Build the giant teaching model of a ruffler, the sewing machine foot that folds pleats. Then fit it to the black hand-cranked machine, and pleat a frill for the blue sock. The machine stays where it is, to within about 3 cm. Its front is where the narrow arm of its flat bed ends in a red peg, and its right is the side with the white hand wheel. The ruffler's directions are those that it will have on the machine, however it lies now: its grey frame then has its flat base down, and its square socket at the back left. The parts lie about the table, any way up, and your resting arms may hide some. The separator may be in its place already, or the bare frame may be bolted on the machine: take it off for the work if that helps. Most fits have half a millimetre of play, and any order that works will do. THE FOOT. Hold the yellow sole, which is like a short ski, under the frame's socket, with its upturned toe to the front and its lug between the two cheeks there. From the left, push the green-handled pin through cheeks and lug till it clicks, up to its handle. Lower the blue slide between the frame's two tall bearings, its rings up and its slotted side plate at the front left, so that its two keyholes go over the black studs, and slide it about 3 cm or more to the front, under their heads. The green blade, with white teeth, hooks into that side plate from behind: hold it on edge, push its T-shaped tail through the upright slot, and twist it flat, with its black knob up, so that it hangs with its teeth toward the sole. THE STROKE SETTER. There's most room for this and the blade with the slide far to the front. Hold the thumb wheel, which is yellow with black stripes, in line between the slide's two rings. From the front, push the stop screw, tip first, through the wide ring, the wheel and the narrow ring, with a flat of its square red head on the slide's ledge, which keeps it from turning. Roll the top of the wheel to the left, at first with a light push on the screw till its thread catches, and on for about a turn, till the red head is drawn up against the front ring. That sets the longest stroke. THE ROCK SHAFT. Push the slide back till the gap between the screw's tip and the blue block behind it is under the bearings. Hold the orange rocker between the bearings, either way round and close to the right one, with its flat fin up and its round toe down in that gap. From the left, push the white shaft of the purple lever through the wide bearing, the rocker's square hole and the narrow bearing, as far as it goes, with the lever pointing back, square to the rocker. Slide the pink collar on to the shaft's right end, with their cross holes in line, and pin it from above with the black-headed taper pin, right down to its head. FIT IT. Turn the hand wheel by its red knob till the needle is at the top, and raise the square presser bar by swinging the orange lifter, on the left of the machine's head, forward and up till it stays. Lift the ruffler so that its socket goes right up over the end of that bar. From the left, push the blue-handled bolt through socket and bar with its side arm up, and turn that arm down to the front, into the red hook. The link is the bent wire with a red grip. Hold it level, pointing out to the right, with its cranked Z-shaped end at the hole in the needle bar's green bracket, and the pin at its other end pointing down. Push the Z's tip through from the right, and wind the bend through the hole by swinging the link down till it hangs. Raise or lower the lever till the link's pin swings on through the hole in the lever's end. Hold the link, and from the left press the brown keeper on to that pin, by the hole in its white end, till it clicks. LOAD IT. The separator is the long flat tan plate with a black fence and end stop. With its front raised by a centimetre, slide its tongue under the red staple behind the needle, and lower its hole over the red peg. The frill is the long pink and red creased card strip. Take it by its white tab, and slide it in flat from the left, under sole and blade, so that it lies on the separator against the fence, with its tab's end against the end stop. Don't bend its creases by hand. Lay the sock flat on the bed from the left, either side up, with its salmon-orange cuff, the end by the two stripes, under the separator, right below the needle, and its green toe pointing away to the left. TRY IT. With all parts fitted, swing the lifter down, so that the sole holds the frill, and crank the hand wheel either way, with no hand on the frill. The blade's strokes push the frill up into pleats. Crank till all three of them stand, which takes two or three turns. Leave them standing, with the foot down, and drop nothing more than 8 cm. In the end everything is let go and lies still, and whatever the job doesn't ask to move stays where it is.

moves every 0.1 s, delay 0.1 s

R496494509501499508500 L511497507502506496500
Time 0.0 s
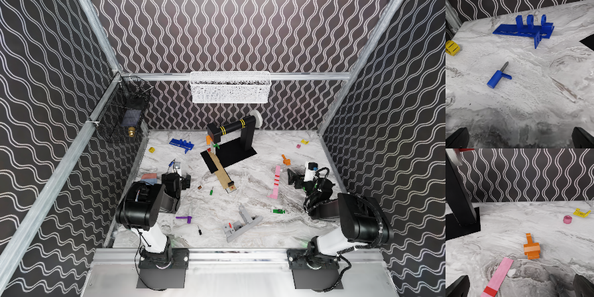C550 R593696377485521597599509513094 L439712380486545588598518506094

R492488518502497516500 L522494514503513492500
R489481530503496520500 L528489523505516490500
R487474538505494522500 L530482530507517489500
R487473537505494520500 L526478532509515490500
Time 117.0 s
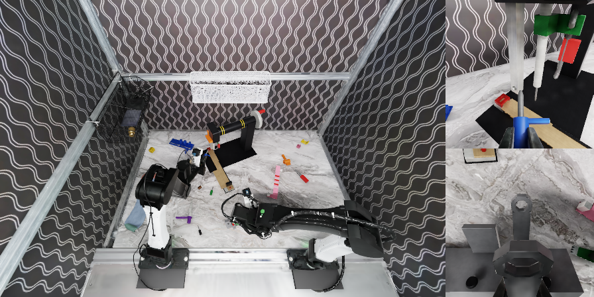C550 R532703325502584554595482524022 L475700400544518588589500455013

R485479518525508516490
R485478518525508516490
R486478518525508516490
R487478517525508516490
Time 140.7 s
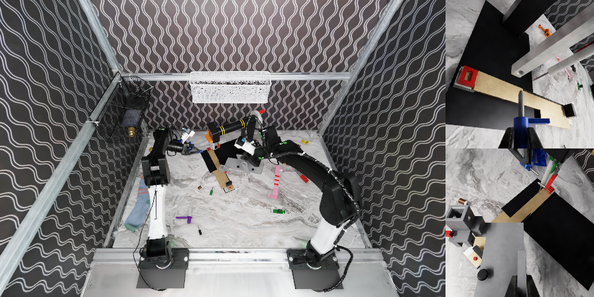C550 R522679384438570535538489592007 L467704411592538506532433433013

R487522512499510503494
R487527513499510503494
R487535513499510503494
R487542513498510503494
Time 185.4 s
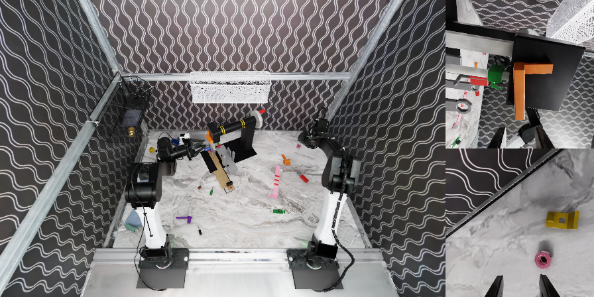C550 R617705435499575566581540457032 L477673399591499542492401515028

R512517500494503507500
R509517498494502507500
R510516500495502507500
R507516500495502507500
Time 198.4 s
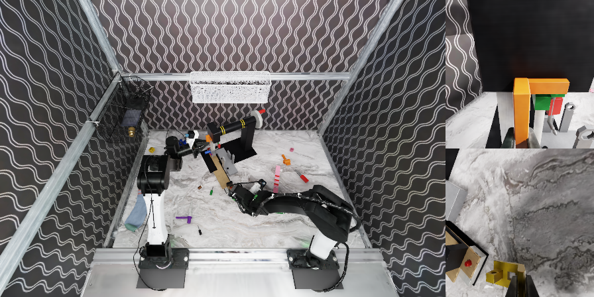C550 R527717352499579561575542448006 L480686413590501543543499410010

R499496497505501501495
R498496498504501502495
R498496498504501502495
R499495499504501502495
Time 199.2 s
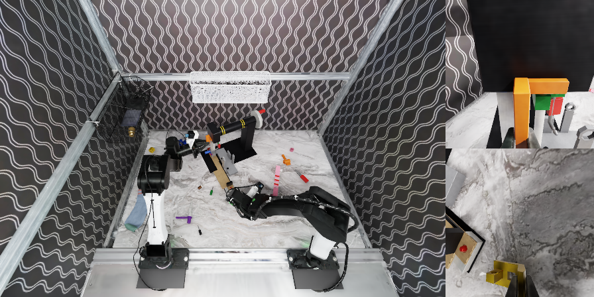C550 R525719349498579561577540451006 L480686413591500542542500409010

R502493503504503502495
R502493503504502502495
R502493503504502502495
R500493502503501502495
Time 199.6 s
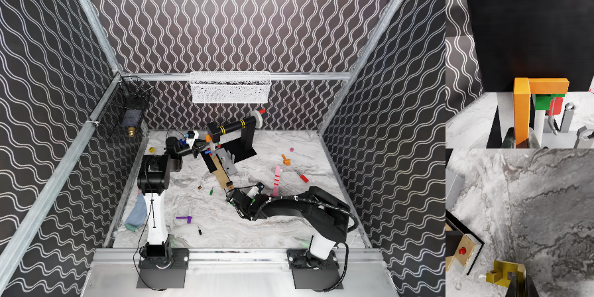C550 R526719349499578562576541450006 L480686413591500542542500409010

R498493502502501502495
R497493502
R498494501
R499496501
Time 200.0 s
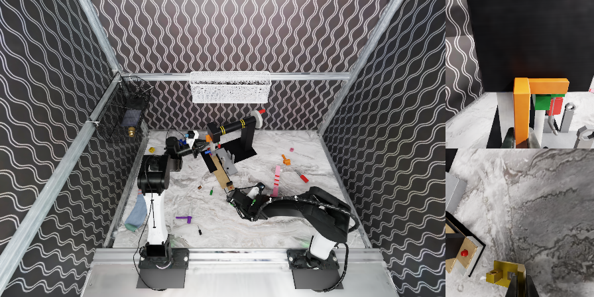C550 R526718349499577564575543450006 L480686413591500542542500409010

R499497501
hold
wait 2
R497501501501500502495 L500499500501500500516
R494503503502500503495 L500499500501500500516
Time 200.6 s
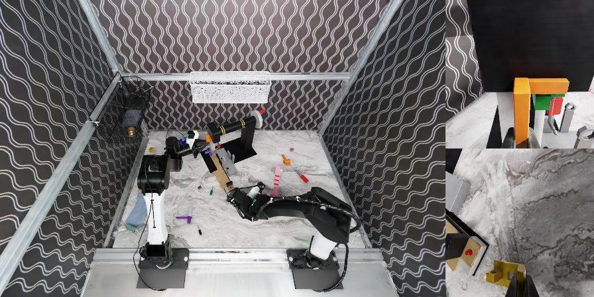C550 R526717349498577564575544450006 L480686413591500542542500409011

R494507503502500503495 L500499500500500500514
R496511502 L500504499
R499515500 L500507498496500500500
R501517498 L500507498496500500500
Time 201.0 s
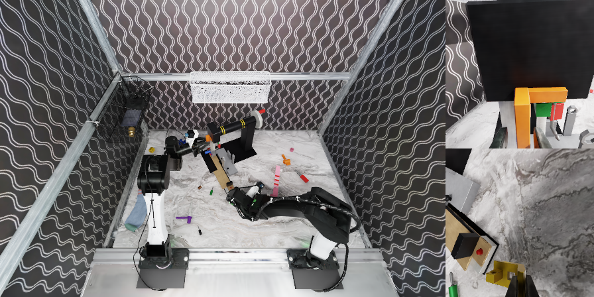C550 R523716351494575566573548451006 L480684413591499542542503410025

R504520496498500497495 L500507498496500500500
R506521495498500496495 L500507498496500500500
R508522494497500495495 L500506498497500500500
R507520494497500495514 L500505498
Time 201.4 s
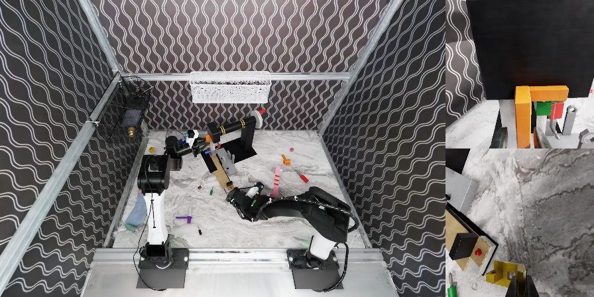C550 R523718351494575566572549451006 L480685413591499542542502409025

R506518495498500496514 L500503498
R505516496498500496511
R505516496498500496500
R506516495498500496500
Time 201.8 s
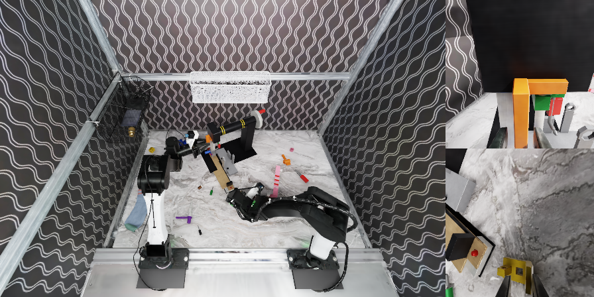C550 R524719351495575566572549451019 L480686413591500542542500409025

R505516495498500496500
R505514495498500497500
R503508497
R502503499
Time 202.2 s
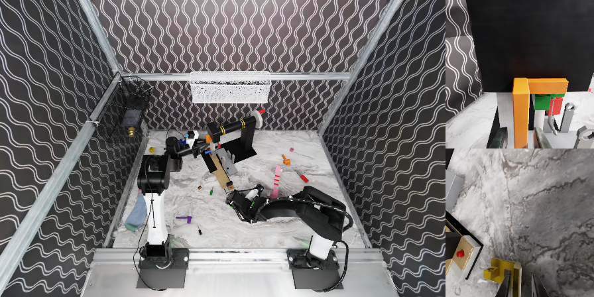C550 R525722350497576565574546450019 L480686413591500542542500409025

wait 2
R506498495498500497500 L496498496501501501500
R511495490497501495500 L491497491502503501500
R515485485496497492516 L486497484501499502507
R518477481495492489516 L480493479501496504507
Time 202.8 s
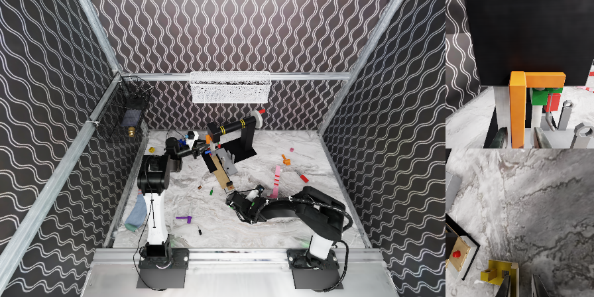C550 R526722349499576565574544450022 L480688411591501542542498409026

R527472483494487487509 L488491471503490509500
R534472486494483486500 L499490469505486514500
R541482486492482484500 L511497468504484516500
R543489487491482484500 L518505470503483517500
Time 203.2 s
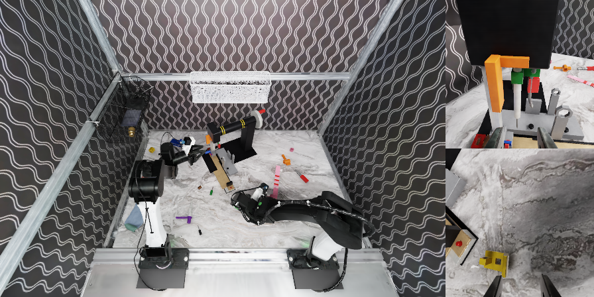C550 R533714345500577563583535457034 L476687401586508551551499414032

R538495487491483485500 L518512475501485516500
R535497485491483487500 L516517476499484516500
R533497484492483488500 L513516477500483516500
R531497484492484489500 L513514476500483515500
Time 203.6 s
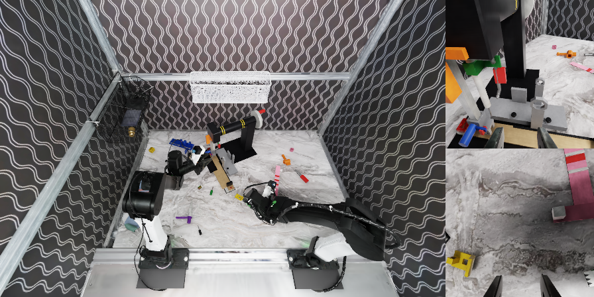C550 R545712342503581559592521467034 L484690389577522560561506421032

R531499483492483489500 L513513475500483515500
R531500482492483489500 L511512476500482515500
R530502481492484490500 L509512478500482515500
R528503480491483490500 L508512477500482515500
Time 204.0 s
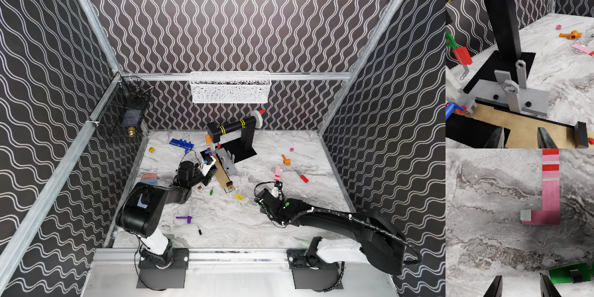C550 R555712339505583556597510478034 L491695377565534568568513428032

R527505480491483491500 L507513476500482515500
R527506479491483491500 L507514474500481515500
R521505482493488494500 L507513473499481514500
R514503487495492498500 L507512474499481513500
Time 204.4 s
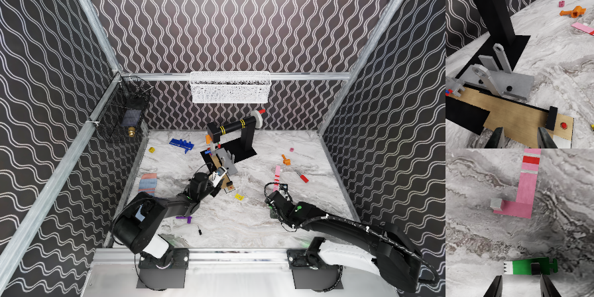C550 R564713335506585553599500488034 L497699367554543573572522434032

R510502491497496501500 L505512474499481513500
R507502493498498502500 L499509483500483510500
R502501494498498502500 L501507483501484510500
R499500495498498502500 L505506482501484509500
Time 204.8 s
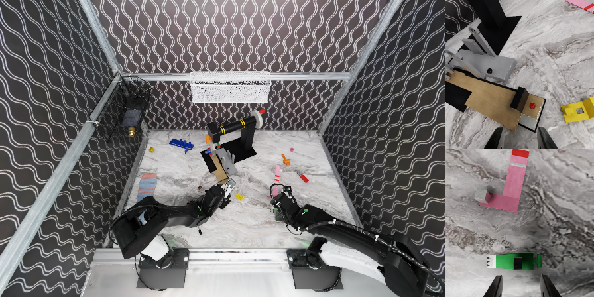C550 R569713332506585552600498492034 L503705355539552576574532441032

R498500496497498502500 L513507477501485510500
R498500496497498502500 L510506484500487508500
R498500496497498502500 L512506490501489506500
R498499497 L516505494502492504500
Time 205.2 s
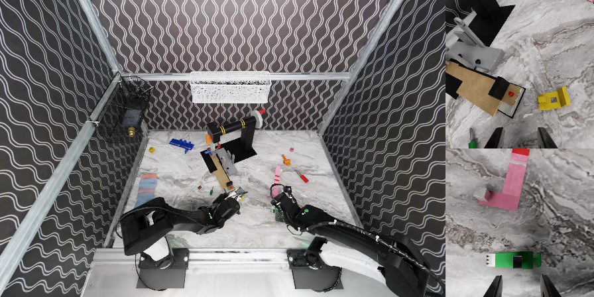C550 R569714332505586551600498493034 L509707346529555578575538446032

R499499498 L522504495503495503500
L524503493503497502500
L517500497503497501500
L513501500502497502500
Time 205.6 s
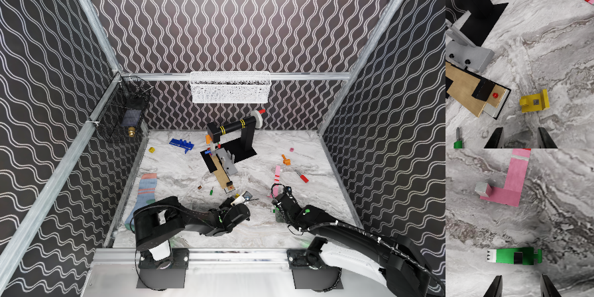C550 R568714331504587549600499494034 L516710343526555579574541447032

R499499501 L511503502502497502500
R499498502 L511504502502498502500
R499498502 L510505502501498503500
R499498502 L509503502501498502500
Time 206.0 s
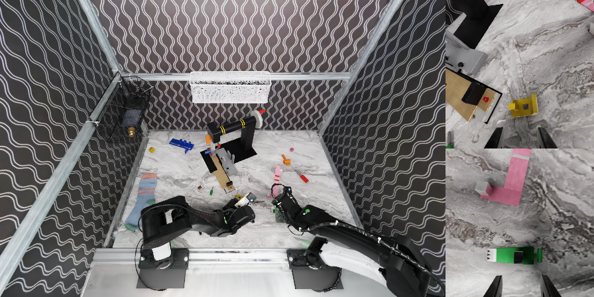C550 R568714331504587549600499494034 L519711342525556579574542447032

R499499502 L510502502502498502500
R499499502 L509503501
R499499502 L507503501502499502500
R499499501 L505501502
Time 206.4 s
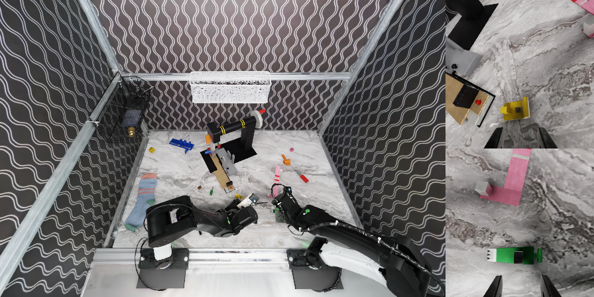C550 R568714331504587549600499494034 L522713342525556579573542446032

R499498501 L504499503
R499498501 L504498504
R500499501 L504498504
L504498504
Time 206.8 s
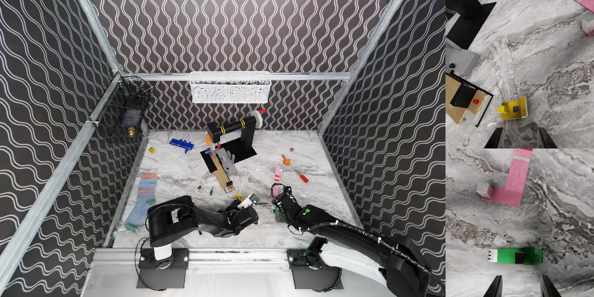C550 R568713331503587550600499494034 L522713342525557579573543446032

L504498503
L502498503
L501498502
hold
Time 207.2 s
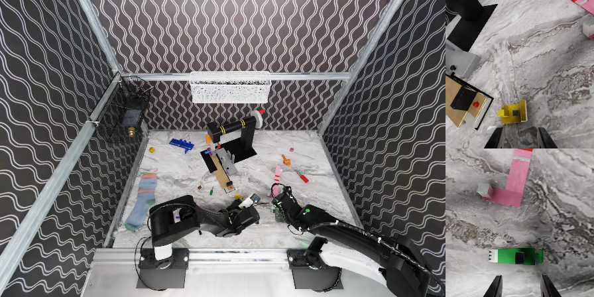C550 R568713331503587550600499494034 L523713343524556579573543447032

hold
hold
hold
hold
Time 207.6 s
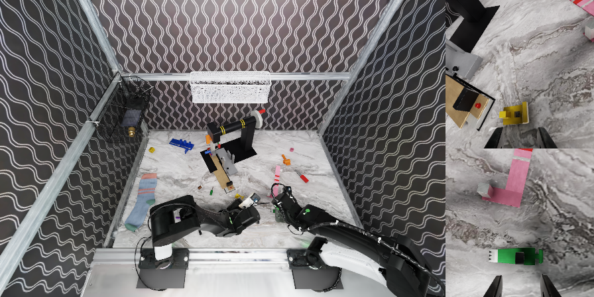C550 R568713331503587550600499494034 L523713343524555580573544448032

R495502507503500502500 L502503504500499499500
R489504514506500505500 L504504508501498498500
R491512514505500504500 L504509512501498498500
R496518510503500502500 L504510514501497498500
R499518506 L503509513501498498500
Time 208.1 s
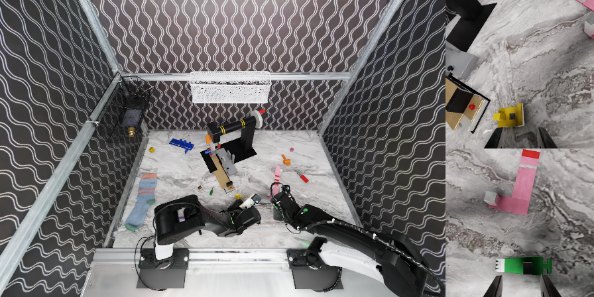C550 R566714334501585552600502494034 L524715343523555580573545448032

R499515505 L503506513
R499512505501499501500 L503504511
R499512504 L503504510
R499510502 L503502508
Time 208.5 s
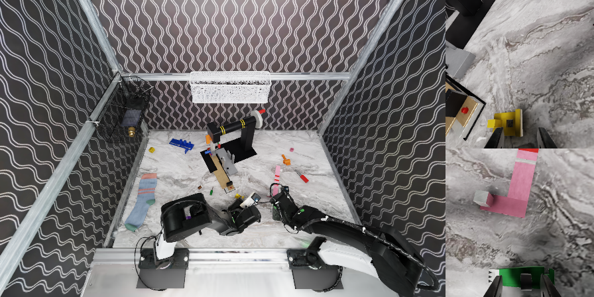C550 R567719335503585552600501493034 L524719346521555581574545450032

R500510499499499500500 L502502507500500499500
R502510497498499499500 L501502507
R504511495497500498500 L500503507500500500500
R504510495497500499500 L499503506
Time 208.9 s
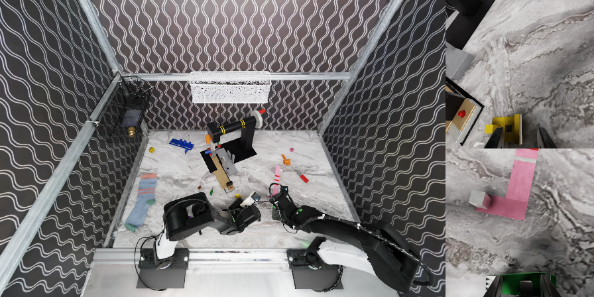C550 R567721336503585552600500493034 L525720347521554581575545451032

R503508495 L500502504
R502506496 L501500504
R501505496 L501500503
R501505496 L501500503
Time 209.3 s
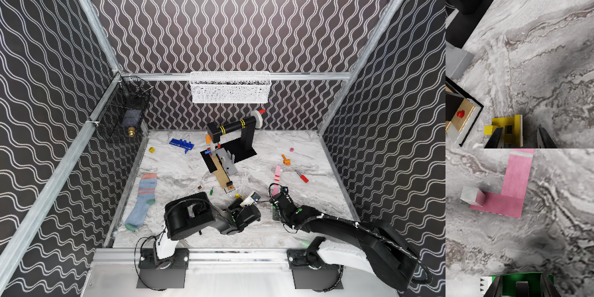C550 R568722336504586551600499492034 L524721348520555581574545451032

R501505496 L500500503
R501504497 L500500503
R499503498 L501500502
R499502498
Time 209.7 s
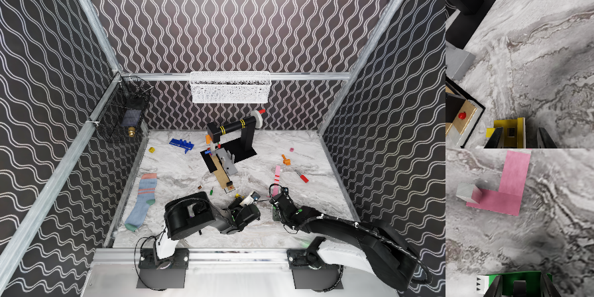C550 R568723335505586551600499492034 L524721349520554582575545451032

R499502498 L502501499
R500502498
R500502497
R500502498
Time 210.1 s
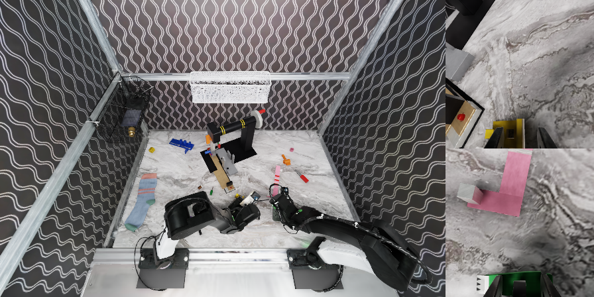C550 R568723335504586551600500492034 L524721349521554581575545451032

R500502498
R500502498
R500502498
R500502498
R500502498499499500466 L499500500500499500469
R500502498499499499466 L499500500500499500469
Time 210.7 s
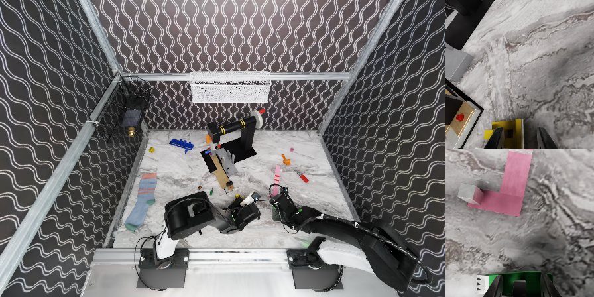C550 R568723335504586551600500493025 L525721349521555581575545450023

R502502497499500499486 L499500500500499500487
R503502497499500498492 L499500499499500501495
R503502498499500499492 L499500500500500500495
R503502498499500499492 L499500500500500500495
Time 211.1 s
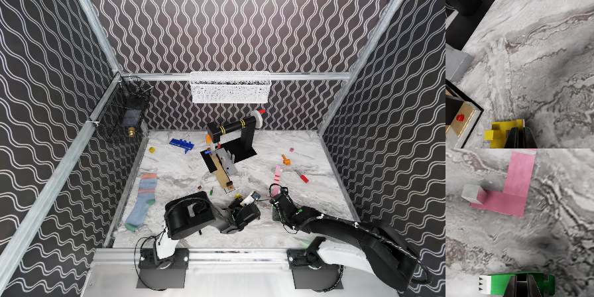C550 R567723335503586551600501493009 L525721349521554581575545451006

R503502497
R502502497
R502502497
R503502497
R503502498
R503502497
R502502497
R502502497
R502502497
R503502498
R503502498
R502502497
R502502497
R502502497 L494497496498500504495
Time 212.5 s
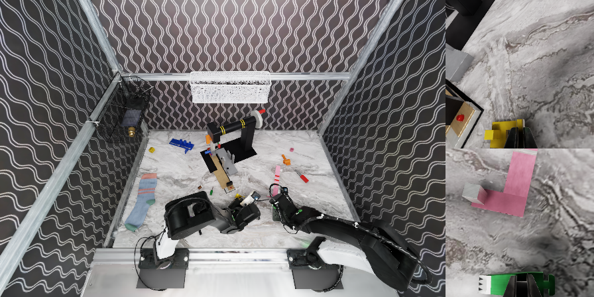C550 R567723335503586551600500494009 L525721349521554581575545451006

R503502498 L489493492497500508495
R503502497 L485481487497500507495
R502501497 L483468483498500505495
R502502497 L485465485
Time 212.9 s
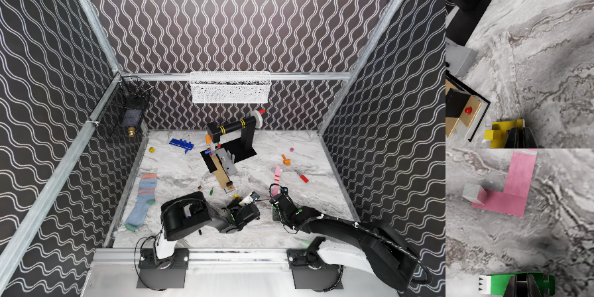C550 R567723335503586551600500494009 L522719347518557580572547450006

R502502497 L493466489500507499495
R503502498 L499471494501514498495
R508498491495502496492 L492477507501521499495
R513494484492503493492 L490475520502526497495
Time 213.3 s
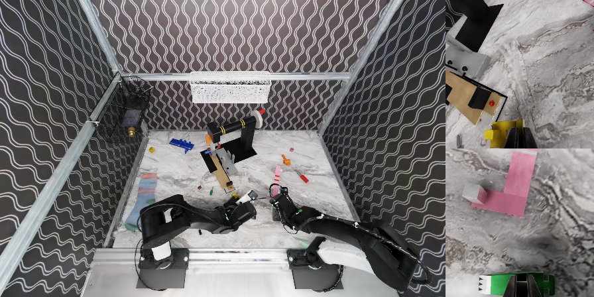C550 R567723335503586551600500494009 L518709344525558578569545444006

R506485489493507495492 L487477530502526496495
R499477498496512498492 L491479531503527496495
R490470510500515502492 L495482528504528496495
R488471516504514504492 L503484517504524496495
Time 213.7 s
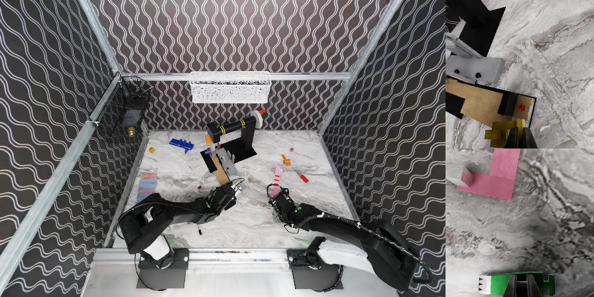C550 R569721332509590542599495489009 L508707355537560571560543433006

R481472521505515503492 L501485517504522496495
R475475523505516502492 L499484521504521496495
R467473528505517501492 L493484527504521495495
R474475526507515502492 L496484524505517496495
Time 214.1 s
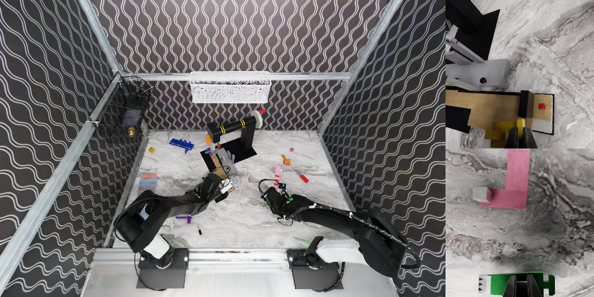C550 R562717335512592538598496478009 L501707363547561564550541424006

R474478524508516501492 L501484525505518496495
R474482521508516499492 L502485528505518496495
R467484524507516498492 L496486534504518496495
R474484522508514499492 L496489528504514497495
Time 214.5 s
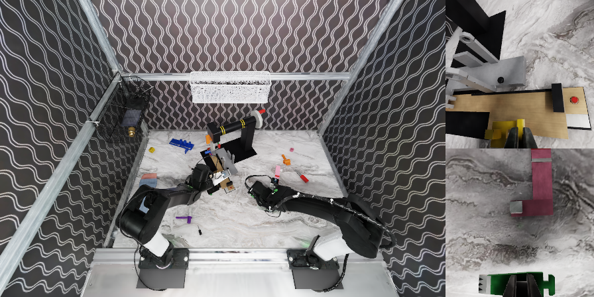C550 R553714340517592536594496467009 L495706372554560559543540420006

R475486520509514499492 L499492526504513497495
R473488518510514499492 L501494528504511497495
R466491519509515498492 L498495536504509497495
R473490518509513499492 L497493531504506497495
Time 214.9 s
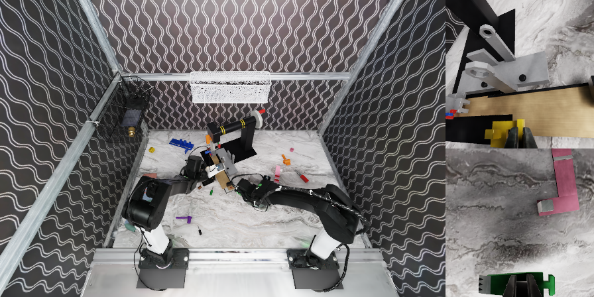C550 R545714343522591535591495458009 L491707380558558556539541417006

R474493516510513498492 L501498531504507498495
R474495514511513497492 L505504530503508498495
R469498514511513497492 L506508534503508498495
R475497512510511498492 L504506527503506498495
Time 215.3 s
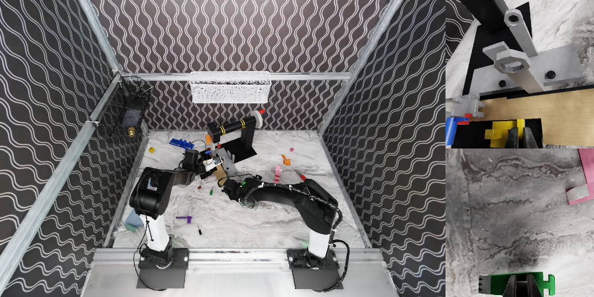C550 R534716346526590535585495448009 L488709391559557556538542417006

R481494512509507498492 L508503518503508498495
R485492512509504498492 L512500511503511497495
R483493512508501498492 L514499509502512497495
R484494511508500498492 L512500507501511498495
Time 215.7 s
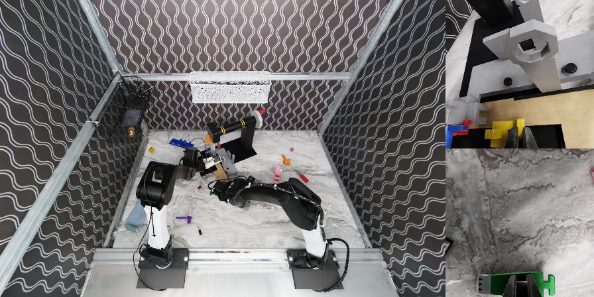C550 R525719347529589536582496442009 L488715398561558554535541416006

R487493510507500498492 L511500504501510498495
R489491511507500499492 L511500503501509498495
R493489511507500499492 L509499505501507498495
R495489510507500499492 L507497508501505497495
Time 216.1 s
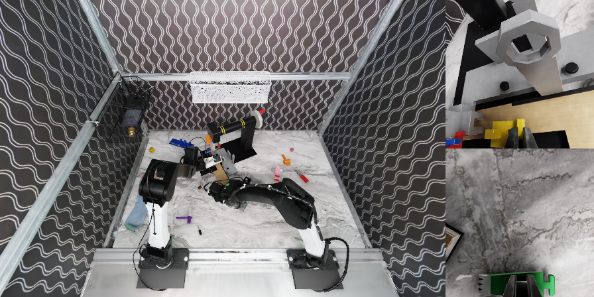C550 R522721347529589536582496443009 L489717399564558550530541414006

R497489509507500498492 L506496510501504497495
R497489509507500498492 L505496509501504497495
R497489509507500499492 L506496507501504498495
R497488510507500499492 L506496504501504498495
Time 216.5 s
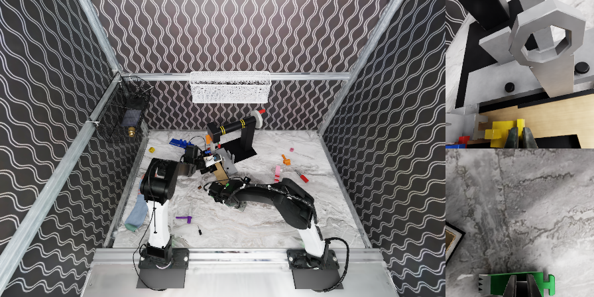C550 R522721347529589536582497443009 L489717401565557550530542414006

R497489509506501499492 L507496502501504498495
R498492507505501499492 L507496502501504498495
R500496503503500499492 L507496502501504498495
R503500500 L507496502501504498495
